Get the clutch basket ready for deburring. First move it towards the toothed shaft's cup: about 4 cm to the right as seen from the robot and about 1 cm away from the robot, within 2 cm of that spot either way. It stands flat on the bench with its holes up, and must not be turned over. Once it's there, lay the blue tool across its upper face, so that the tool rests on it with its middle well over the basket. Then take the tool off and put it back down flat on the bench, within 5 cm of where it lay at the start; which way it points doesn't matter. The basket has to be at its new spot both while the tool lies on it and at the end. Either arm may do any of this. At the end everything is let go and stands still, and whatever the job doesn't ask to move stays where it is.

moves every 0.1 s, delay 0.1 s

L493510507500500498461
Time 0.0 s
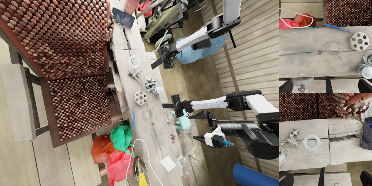C563 R570574356451586489474498597094 L605581222455588487470499595095

L486519514501501497461
L474534524501501494480
L466542526501499494500
L459547528500498494500
L457547526500496495500
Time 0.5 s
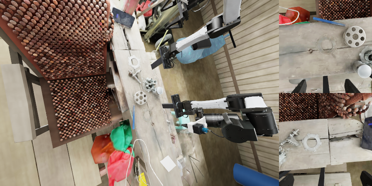C563 R570574356451586489474498597094 L598595234465593492477499597056

L456545526499496496500
L455544526499496496500
L456546528499496496500
L456547529500496496500
L461549527500496496500
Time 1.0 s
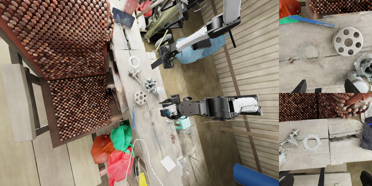C563 R570574356451586489474498597094 L583615248476597493478502598056

L464551524500497496500
L472546516500497498500
L479543510
L487532504
L491525502
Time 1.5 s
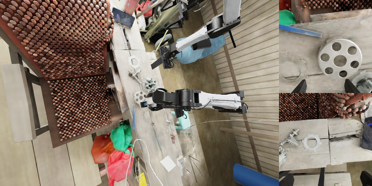C563 R570574356451586489474498597094 L575635255483598494477502597056

L493514501
L494508500
L496505500
L498504500
L500505499
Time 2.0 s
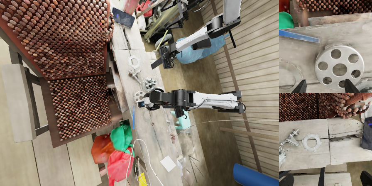C563 R570574356451586489474498597094 L573637255480598494476501597056

L501505499
L501505499
L501505499
L501505499
L501505500
L501504500
L501502500
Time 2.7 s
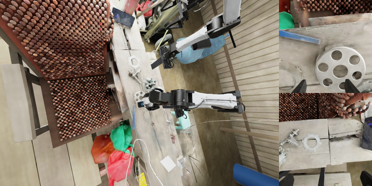C563 R570574356451586489474498597094 L573638255481598493476502597056

hold
hold
L502503500
L503506500
L503506500
L502506501
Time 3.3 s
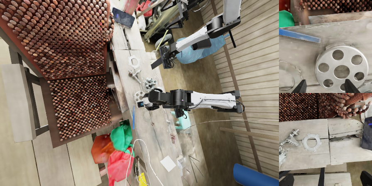C563 R570574356451586489474498597094 L574640255482598492476503597056

L501505501
L501505501
L501505500
L500504500
L500504500
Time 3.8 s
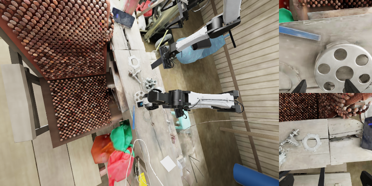C563 R570574356451586489474498597094 L576644255482598492476503597056

L499504500
L498504500
L498504500
L498505500
L498507500
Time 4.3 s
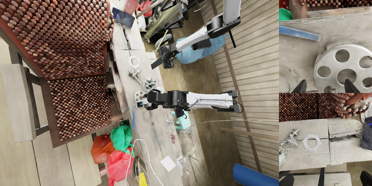C563 R570574356451586489474498597094 L576646255481598493476503597056

L498507500
L499508500
L499508500
L499507500
L498507500
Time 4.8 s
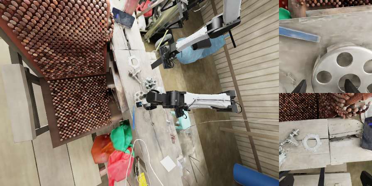C563 R570574356451586489474498597094 L575649255481598492476503597056

L499508500
L500508500
L501509501
L503510501
L504510500
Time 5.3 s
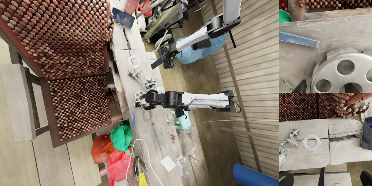C563 R570574356451586489474498597094 L574651255479598492475502597056

L500500500500500500500
hold
L500499500
L501498500
L501497500
L501497500
L501496500
L502495500
L502495500
L502495500500500500460
L502495500500500500460
L502495499500500500460
L502495499500500500460
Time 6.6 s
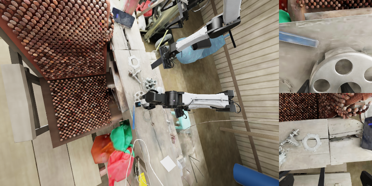C563 R570574356451586489474498597094 L574651255479598492475502597045

L502495499500500500460
L499491504
L495488509
L491488514500500499490
L487488517
L486490513
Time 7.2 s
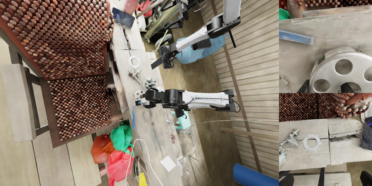C563 R570574356451586489474498597094 L574649259481598492476503597045

L489494510
L490495507500499501490
L488496508
L487495508
L488497507
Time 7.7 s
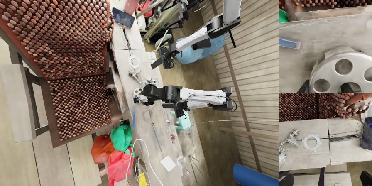C563 R570574356451586489474498597094 L572650262482598492476504597045

L489499507501500501490
L489500507
L491500506
L494499504
L496499503
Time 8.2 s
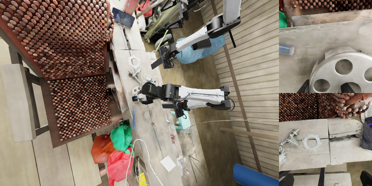C563 R570574356451586489474498597094 L570650263482598492476504597045

L495499503
L495499503
L495499503
L496499503
L496499503
L497499502
L497499502
L497499502
L497499502500500500514
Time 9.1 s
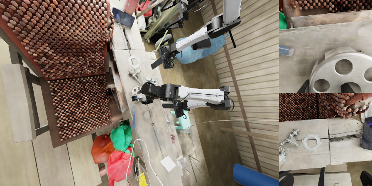C563 R570574356451586489474498597094 L570650264482598492476503597045

L498499502500500500512
L498499502500500500511
L498499502
L498499502
L498499502
L498499501
L498499502
L498485501
L499473501
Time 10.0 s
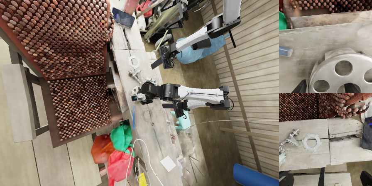C563 R570574356451586489474498597094 L570650264482598492476504597056

L498460500501502500500
L500453499501503500500
L501455491501517500500
L502460484501531500500
L501473475501542500500
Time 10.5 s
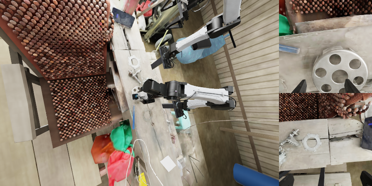C563 R570574356451586489474498597094 L567639263482598493486504599056

L499483469501547501500
L497491470502551501479
L495494473502553502479
L492497475503555502488
L493504476503555501500
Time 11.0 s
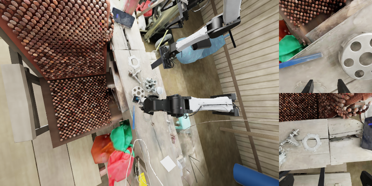C563 R570574356451586489474498597094 L563636248481598502538505593036

L495507476503556500500
L497506476504556500500
L497504476504556500500
L499504476504555500500
L502509479505555499500
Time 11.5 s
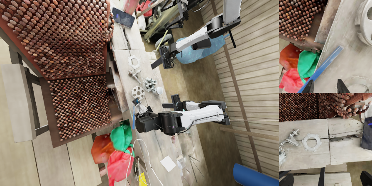C563 R570574356451586489474498597094 L557640234487598512584505554035

L504514481505555498500
L507517490506544498500
L509517497506533498500
L510509503506521499500
L506501505506513500500
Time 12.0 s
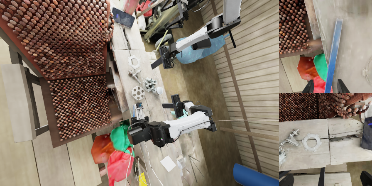C563 R570574356451586489474498597094 L555647229496599516600503509035

L505499504505507500500
L505499504505504499500
L505499505505502499500
L505499505505502499500
L505499504505501499500
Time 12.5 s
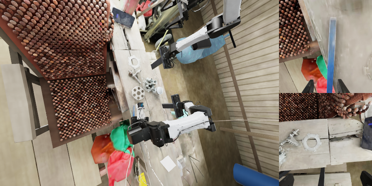C563 R570574356451586489474498597094 L555647229496599516600504504035

L505498504505501499500
L505499504505501499500
L505499504505501499500
L505499504505501499500
L505498504505501499500
L505499504505501499500
L505499504505501499500
L505499503505501498500
L505499503505501498500
L505499503504501499500
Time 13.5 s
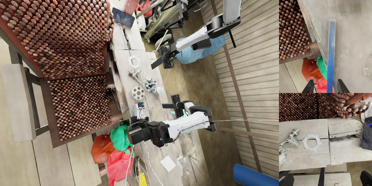C563 R570574356451586489474498597094 L555647229496598518600503503035

L504499502504500499500
L504499502504500499500
L504499502504500499500
L504499502504500499500
L504499502504500499500
L504499502504500499500
L503499502503500499500
L502499502
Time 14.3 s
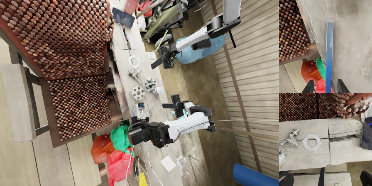C563 R570574356451586489474498597094 L556646230497598520600502504035

L501500502
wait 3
L501503502
L502505502
L503507502
L503509502
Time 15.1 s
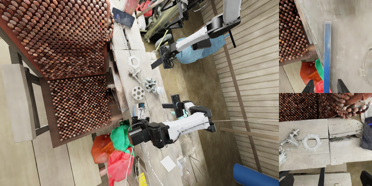C563 R570574356451586489474498597094 L557647230498598521600501504035

L502509502
L501507502
L499506502
L498505501499501503500
L496503501499501504500
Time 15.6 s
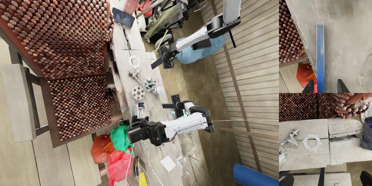C563 R570574356451586489474498597094 L559652231500598522600499504035

L497504501499501503500
L497504501499501503500
L497503501
L497506501
L500500500500500500500
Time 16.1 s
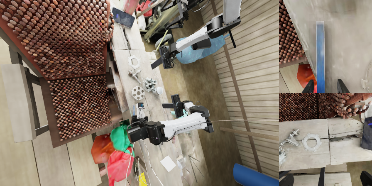C563 R570574356451586489474498597094 L559653231499598521600500503035

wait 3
L500501500500500500465
L499501500500500500465
L500502500500500500486
L500502500500500500491
L500503500500500500491
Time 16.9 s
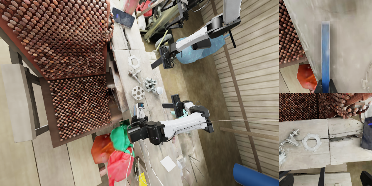C563 R570574356451586489474498597094 L559653231499598522600500503010

L500503500500500500491
L500490500
L500478500
L501464511500497500491
L502454521499494501491
L507460542499488501491
L508463560499483503491
L508470570499479504491
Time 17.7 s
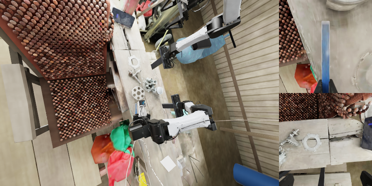C563 R570574356451586489474498597094 L561645239501598521599497510010

L503478570499477506491
L498485560499475507491
L496488553499475507491
L493493542499480507491
L492497535499486508491
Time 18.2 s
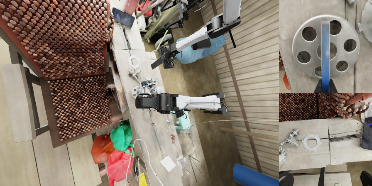C563 R570574356451586489474498597094 L567644264498598519596496529010

L491503523499490508491
L491506513499493508491
L490503506499495508491
L491505503499496507491
L492505503498497506491
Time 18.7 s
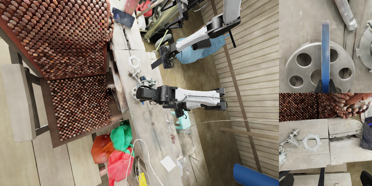C563 R570574356451586489474498597094 L567647270495598519593497536010

L492504503498498505491
L492504503498499505491
L492504503498499505491
L492504503499499505491
L492504503499499505491
L492504503498499505491
L492504503498499505491
L492504503499499505517
L492504503499499505517
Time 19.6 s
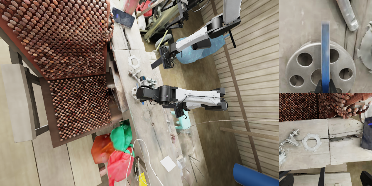C563 R570574356451586489474498597094 L567647270495598519593498537012

L493504503498499505514
L494504501498499504500
L496503500498498503500
L496503499498498503500
L496492499497498503500
L496481499497498503500
L496475499498498503509
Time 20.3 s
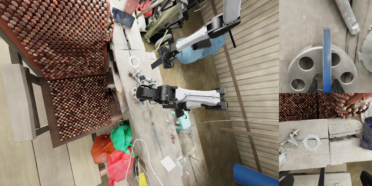C563 R570574356451586489474498597094 L566647271493598520593499536025

L494471499498499504509
L495476499498499504505
L497482499498499504500
L497486499498499504500
L496486499498499504500
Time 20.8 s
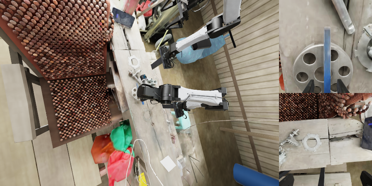C563 R570574356451586489474498597094 L566643271494598520593498536034

L495486499498499505500
L494486500498499505500
L493487500498499506500
L493487500498499506500
L493487500498499506500
L493487499498499506500
L493487500498499506500
L493487500498499506500
L494488500498499505500
L494488500498499505500
L494488500498499505500
L494488500498499505500
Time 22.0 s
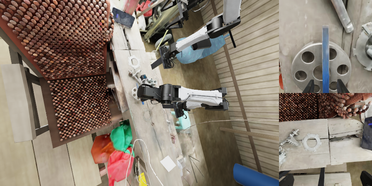C563 R570574356451586489474498597094 L567642271495598519593498536034

L494488500498499505500
L493488500499499506500
L493488501499499506500
L494488501499499505500
L495488500499499505500
L494488501499499505500
L494488500499499505500
L494488500499499505500
L494488501499499505500
L495491500499499505500
L496494500499499505500
L497496499499499505500
L498498499499499505500
L499500499498499504500
L498500498499499504500
L498501498499499504500
L499503498499499504500
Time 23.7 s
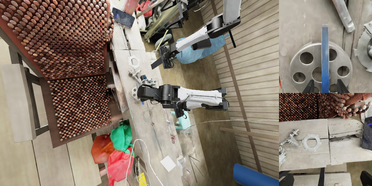C563 R570574356451586489474498597094 L567645270494598519593498536034

L499502498499499504500
L497502498499499505500
L496501498499499505500
L496501499499499505500
L496504499498499504500
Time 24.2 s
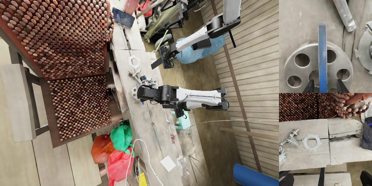C563 R570574356451586489474498597094 L568647270494598519593499536034

L496507499498499504500
L496508498498499503500
L500500500500500500500
hold
hold
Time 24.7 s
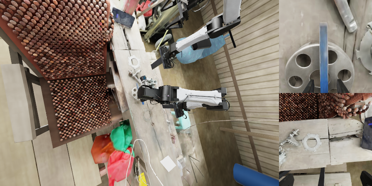C563 R570574356451586489474498597094 L568647270493598520593500536034

hold
L499501501500500501466
L498501500500500501466
L499502500500500501486
L499502500500500500491
L500503500500500500491
